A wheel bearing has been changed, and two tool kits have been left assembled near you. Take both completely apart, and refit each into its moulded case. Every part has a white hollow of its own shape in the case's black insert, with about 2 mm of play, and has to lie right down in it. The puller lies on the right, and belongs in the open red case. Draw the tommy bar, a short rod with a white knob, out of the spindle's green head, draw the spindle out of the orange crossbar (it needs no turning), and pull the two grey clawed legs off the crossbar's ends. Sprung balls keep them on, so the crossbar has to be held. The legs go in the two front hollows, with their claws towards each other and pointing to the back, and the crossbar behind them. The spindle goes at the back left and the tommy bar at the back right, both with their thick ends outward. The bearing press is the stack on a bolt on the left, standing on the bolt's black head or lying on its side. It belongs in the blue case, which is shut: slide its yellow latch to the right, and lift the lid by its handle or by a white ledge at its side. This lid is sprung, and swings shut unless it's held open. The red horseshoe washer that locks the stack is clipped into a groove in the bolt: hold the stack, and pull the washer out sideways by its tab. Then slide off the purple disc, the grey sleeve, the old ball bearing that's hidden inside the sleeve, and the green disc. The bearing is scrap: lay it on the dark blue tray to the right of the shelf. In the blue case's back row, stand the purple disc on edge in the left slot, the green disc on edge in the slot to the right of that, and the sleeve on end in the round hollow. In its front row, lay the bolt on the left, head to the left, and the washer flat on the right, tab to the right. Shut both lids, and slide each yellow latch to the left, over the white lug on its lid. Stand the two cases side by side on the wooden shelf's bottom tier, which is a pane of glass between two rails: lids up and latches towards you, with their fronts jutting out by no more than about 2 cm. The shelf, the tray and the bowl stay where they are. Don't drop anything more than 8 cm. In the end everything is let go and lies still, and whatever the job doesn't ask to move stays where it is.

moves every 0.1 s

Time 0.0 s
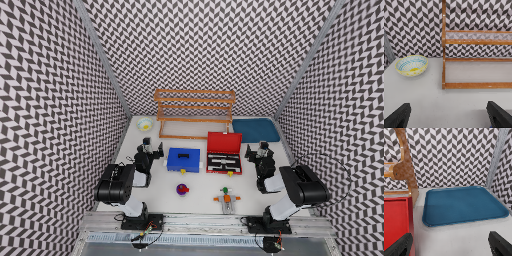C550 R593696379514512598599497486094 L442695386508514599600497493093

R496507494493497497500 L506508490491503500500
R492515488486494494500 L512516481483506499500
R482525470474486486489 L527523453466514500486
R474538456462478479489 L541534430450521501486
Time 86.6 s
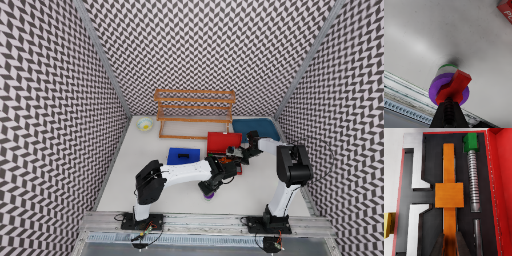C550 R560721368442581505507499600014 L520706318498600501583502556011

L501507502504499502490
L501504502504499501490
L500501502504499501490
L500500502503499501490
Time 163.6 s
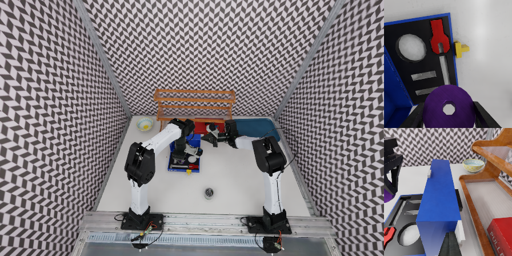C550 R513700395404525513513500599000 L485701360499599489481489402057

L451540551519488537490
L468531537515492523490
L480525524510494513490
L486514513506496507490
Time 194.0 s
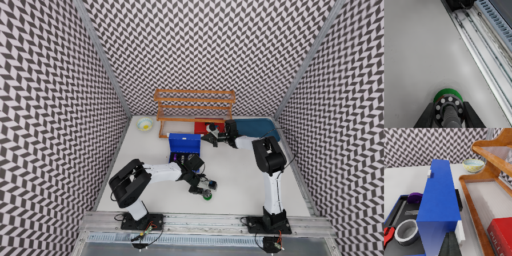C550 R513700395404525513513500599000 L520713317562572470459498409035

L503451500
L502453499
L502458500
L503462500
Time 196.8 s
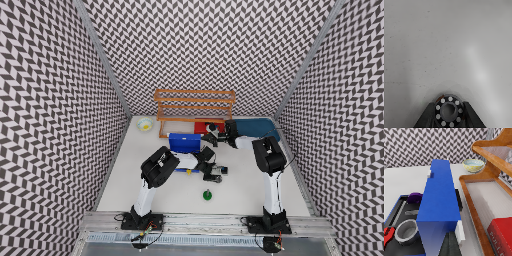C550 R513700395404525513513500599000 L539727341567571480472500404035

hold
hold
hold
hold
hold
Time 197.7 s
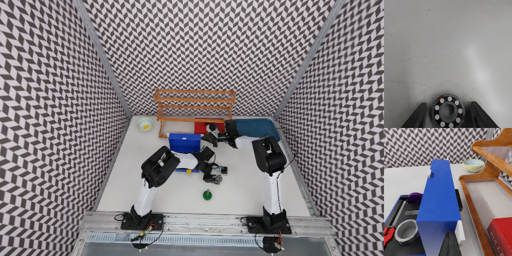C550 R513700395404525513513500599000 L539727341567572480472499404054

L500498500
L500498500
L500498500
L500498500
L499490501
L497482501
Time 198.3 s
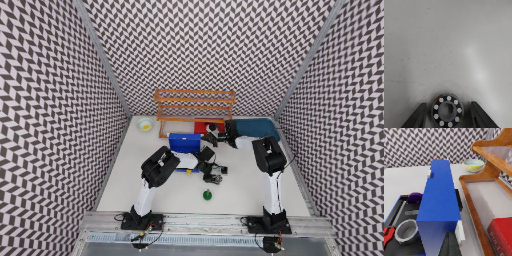C550 R513700395404525513513500599000 L539727341566572479472498404054

L490470503500501498500
L483458504501501496500
L470453502500505489507
L459455495499510482507
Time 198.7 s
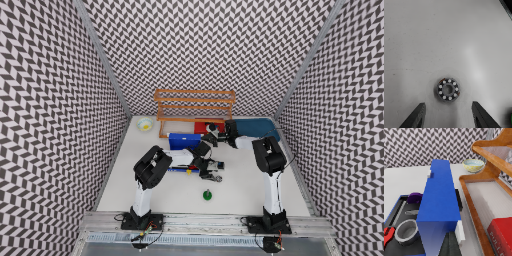C550 R513700395404525513513500599000 L532718343568570479474496404059

L449473473496514477513
L447488454494516475509
L465498445497515474510
L483498450503513472506
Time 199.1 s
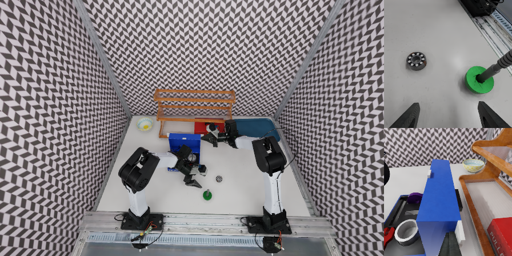C550 R513700395404525513513500599000 L513719332576555466466490407073

L497497462505509476500
L502497473505506482500
L506491488506504487500
L507489494506504490500
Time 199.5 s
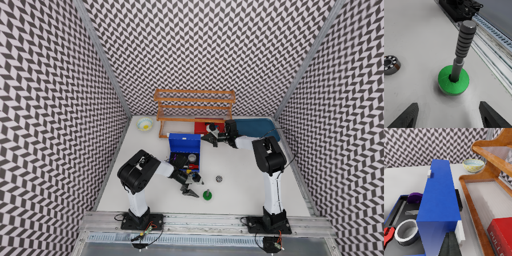C550 R513700395404525513513500599000 L511721323581546463461494408075

L507488497505503492500
L505489497503503494500
L504490496503503494500
L503491495502502495500
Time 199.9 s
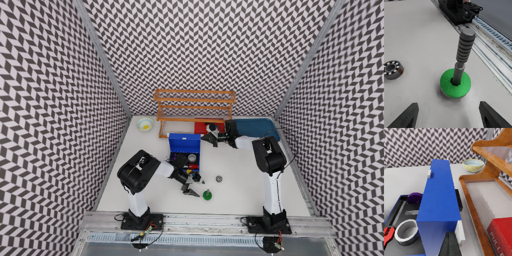C550 R513700395404525513513500599000 L512720324582544463460497408075

L503493496502502496500
L501496497501501497500
L501499498
L500500499
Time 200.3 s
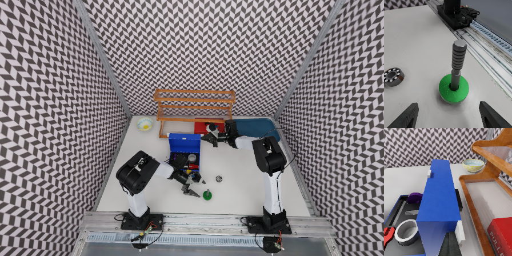C550 R513700395404525513513500599000 L513718323583542463459500409075

hold
hold
hold
L505502498501500497500
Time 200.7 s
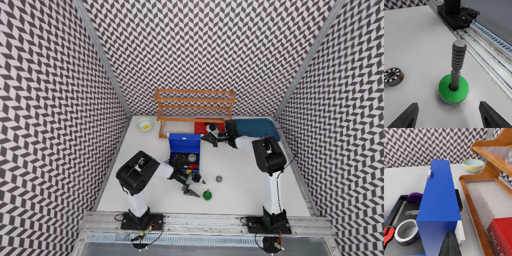C550 R513700395404525513513500599000 L513718323583541463459500409075

L511504495501500494500
L514508492500500492500
L515511492498500493500
L515510496498499493500
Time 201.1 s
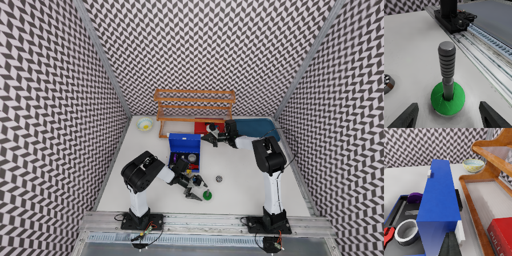C550 R513700395404525513513500599000 L516720319585537461458501409075

L516505499499499493500
L514506499499499494500
L511508498498499497500
L506508499
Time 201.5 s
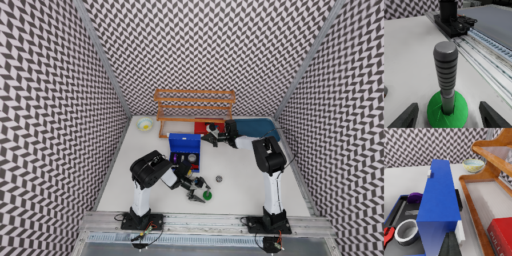C550 R513700395404525513513500599000 L520722317586531460458501409075

L503505501
L501504502
L500505501
L499506500
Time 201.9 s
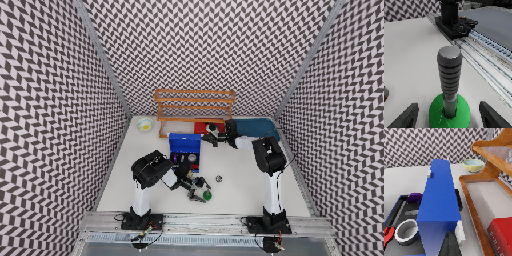C550 R513700395404525513513500599000 L520722317587530461458501409075

L499506500
L499506500
L500504500
L500503501
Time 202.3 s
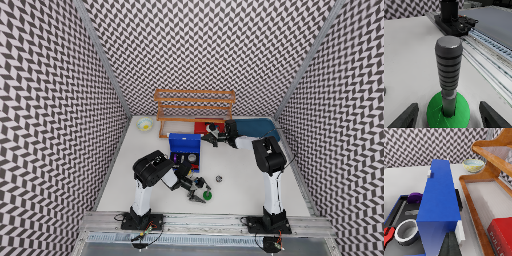C550 R513700395404525513513500599000 L520723317587530460458500409075

hold
hold
hold
hold
L500500501500500500461
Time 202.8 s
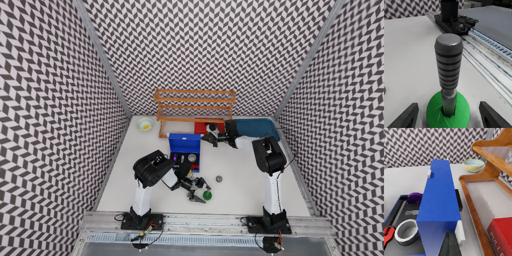C550 R513700395404525513513500599000 L520724317587530460458500409066

L500500501500500500461
L500500501500500500480
L500500501500500500490
L500500501500500500490
L500500501500500500490
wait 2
L500492500
L499484499
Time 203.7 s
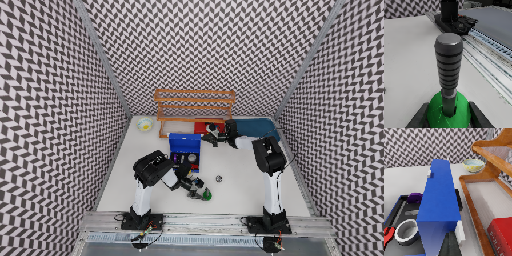C550 R513700395404525513513500599000 L520723317586531460458499409047

L499472499499500501490
L499461499
L499456499500500500490
L499456500
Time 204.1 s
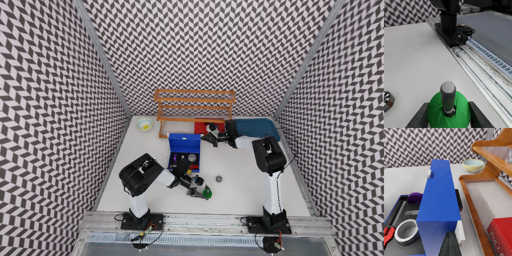C550 R513700395404525513513500599000 L520712316587530460458500409047

L499458500
L499458500
L499463500
L500467501500500500490
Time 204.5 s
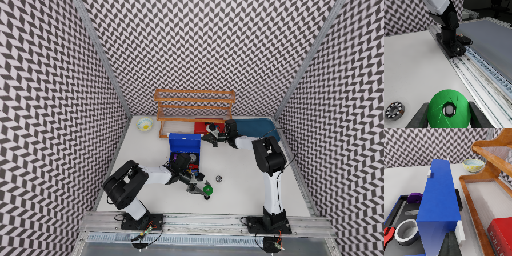C550 R513700395404525513513500599000 L520700317586530460458499409047

L500478500
L500486500
L495491506500496505490
L491490512501493510490
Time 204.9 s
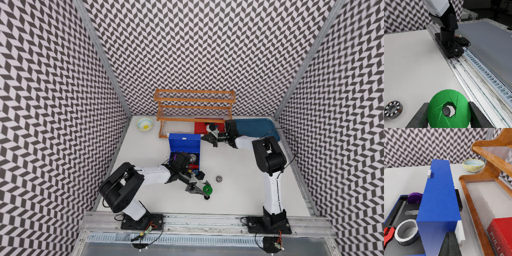C550 R513700395404525513513500599000 L519699316585533460459494409047

L479490528504486523490
L467492541506480535490
L457499552508478545490
L450507553508479551490
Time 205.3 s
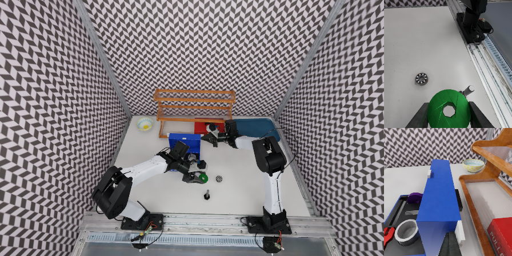C550 R513700395404525513513500599000 L513694331578559480480494402047

L445517552508483555490
L442523551507485558490
L439527551506490560490
L438524552506493560490
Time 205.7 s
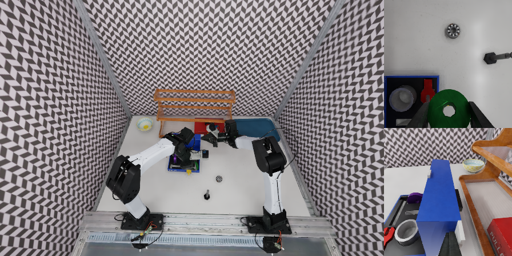C550 R513700395404525513513500599000 L502699350539592495497496400047

L438524552506498559490
L438525551505501559490
L445527544503503552490
L453527539502505545490
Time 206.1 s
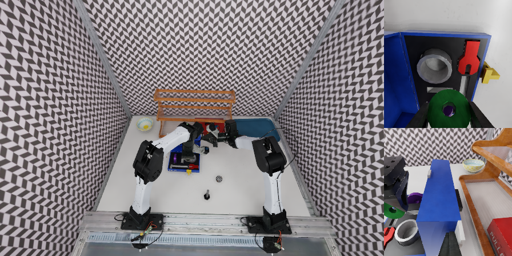C550 R513700395404525513513500599000 L493708367494600501499501400047

L466520521501505530490
L477512509500504518490
L484501501501502510490
L489496500501502506490
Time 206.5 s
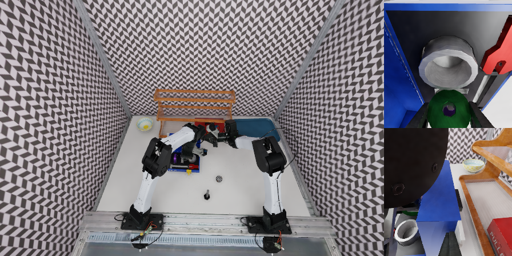C550 R513700395404525513513500599000 L487716373473596502496501400047

L490496499500501505490
L491497498500501504490
L492497498500501504490
L492497498499501504490
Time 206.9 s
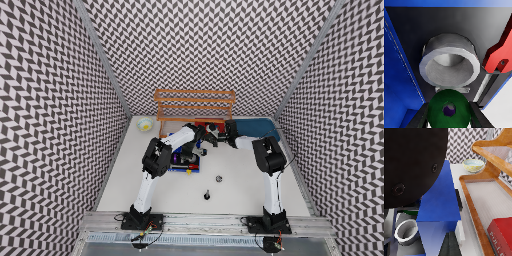C550 R513700395404525513513500599000 L486716373473596503495501400047

L493497497499501504490
L494497497499501503490
L496498498
L498498499
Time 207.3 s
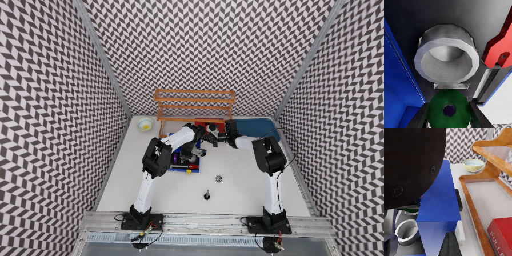C550 R513700395404525513513500599000 L485715373470595502494501400047

L499499499
hold
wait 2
L500502498
L499506497501500501490
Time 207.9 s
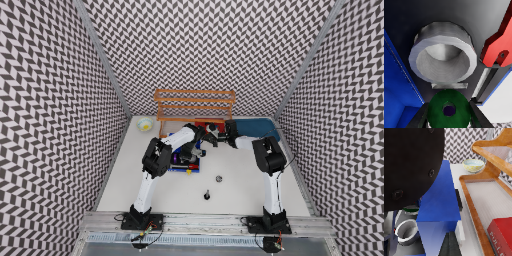C550 R513700395404525513513500599000 L484716372469595502494500400047

L500505498
L503501502503500499490
L505497505504500498490
L504497505504500498490
L504497505504500498490
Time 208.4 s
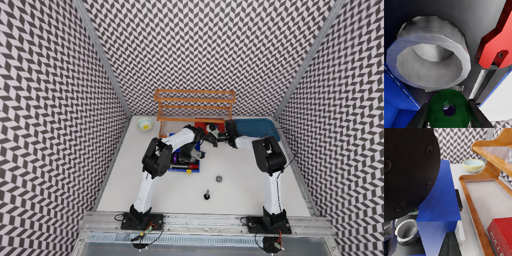C550 R513700395404525513513500599000 L483718370467594500494498400047

L504497505504500498490
L504498505503500498490
L504498504502500498490
L503498502
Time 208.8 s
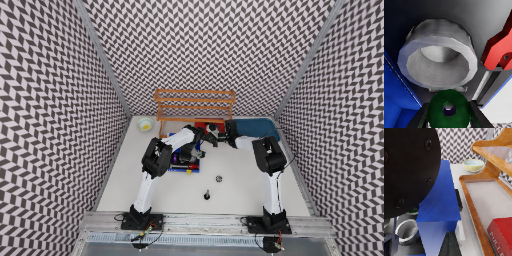C550 R513700395404525513513500599000 L483717372468595502494500400047

L502498501
L502498500
L501498500
L501498499
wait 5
L502499499
L502502499
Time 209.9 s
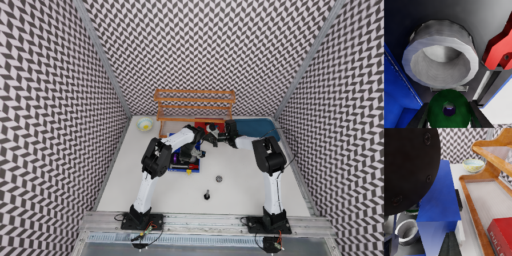C550 R513700395404525513513500599000 L484717372468595503494501400047

L502506499
L501509500
L500512500
L500512499
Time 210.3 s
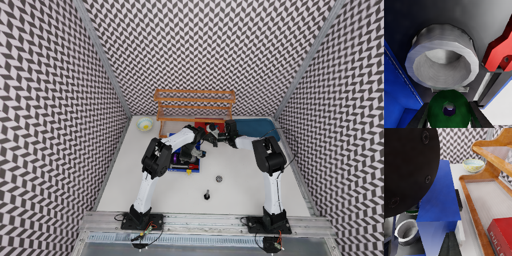C550 R513700395404525513513500599000 L484717372469595504493502400047

L499512498
L499510498
L499509498
L499509498
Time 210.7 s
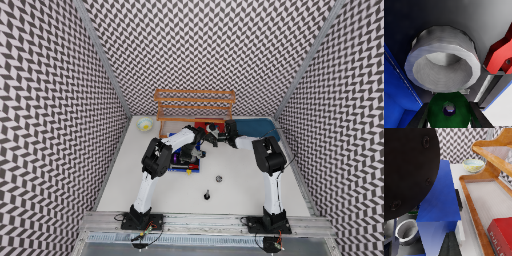C550 R513700395404525513513500599000 L484718372469595504493502400047

L499509498
L499508498
L499507498
L499506499
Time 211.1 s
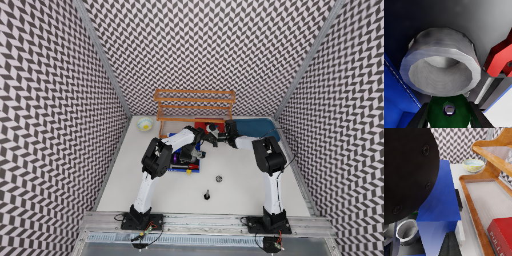C550 R513700395404525513513500599000 L484719372469595504493502400047

L499505499
L500504499
L499504499
L499504499
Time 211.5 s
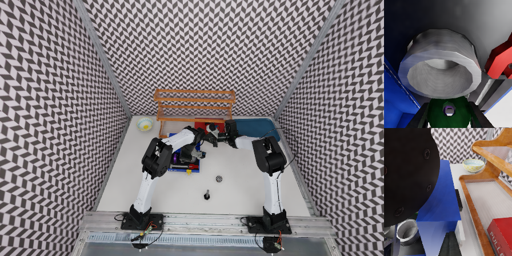C550 R513700395404525513513500599000 L484719372469595504493502400047

L499503499
hold
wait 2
L500502500
L500505500
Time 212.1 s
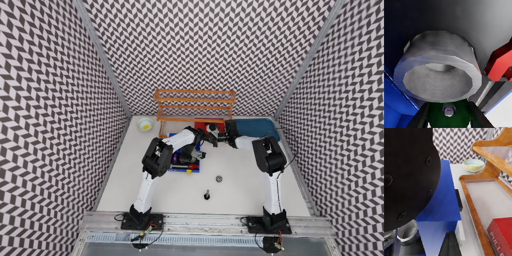C550 R513700395404525513513500599000 L484720372469595503493501400047

L500505500500500500514
L500503500500500500508
L500501500501500500505
hold
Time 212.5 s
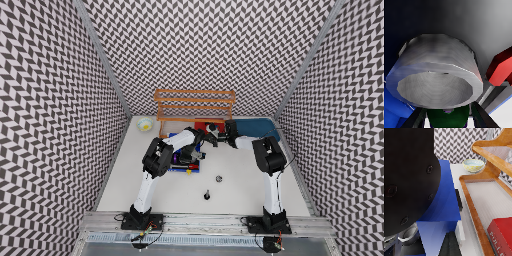C550 R513700395404525513513500599000 L484721371468595503493501400055

hold
L501499502
L501498502
L501498502
L501498502
L502490501
L503481501
L508469493496501495500
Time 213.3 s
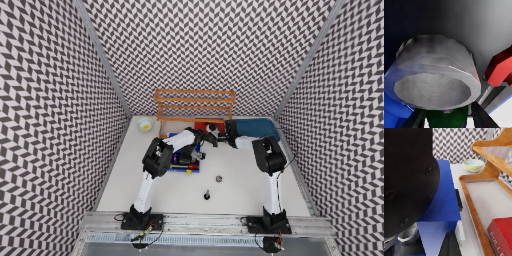C550 R513700395404525513513500599000 L484721371468595503493500400055

L513458486491503490500
L523457469482510477500
L530458453474516466500
L535463442471520456493
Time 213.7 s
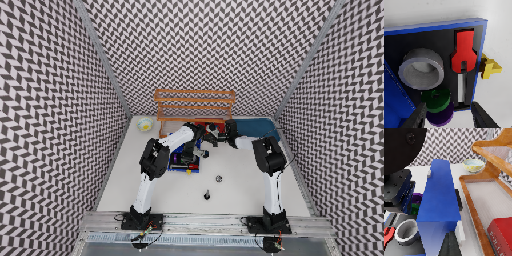C550 R513700395404525513513500599000 L490712366483598493487491401055

L536471436470521451493
L536480436472521448494
L540484440476520443500
L544487445482518439500
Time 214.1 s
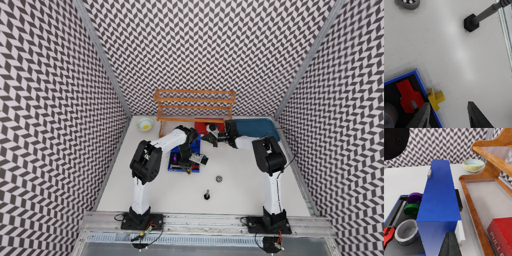C550 R513700395404525513513500599000 L498709344525588459458471414047

L546488450487515436500
L547491459493511435494
L546494467498507435494
L535496477500504450500
